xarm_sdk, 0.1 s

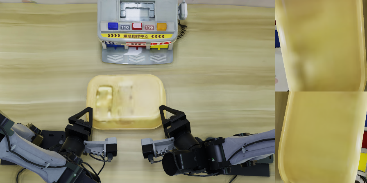R 84 -81 66, 72 50 -48, 44 20 87, 66. L 68 137 65, 83 -27 -49, -48 10 -87, 66. Camera -87 -10 1053, 24 1 -97, 4 -100 0
right.set_servo_cartesian([83.7, -81.0, 65.7, 118.7, -4.5, 122.0])
right.set_gripper_position(607)
left.set_servo_cartesian([67.6, 137.0, 64.6, -119.3, -2.8, -106.5])
left.set_gripper_position(612)

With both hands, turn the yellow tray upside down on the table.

right.set_servo_cartesian([87.1, -77.0, 63.7, 112.6, -3.2, 121.9])
right.set_gripper_position(232)
left.set_servo_cartesian([73.7, 135.3, 58.8, -113.5, -3.1, -107.8])
left.set_gripper_position(235)
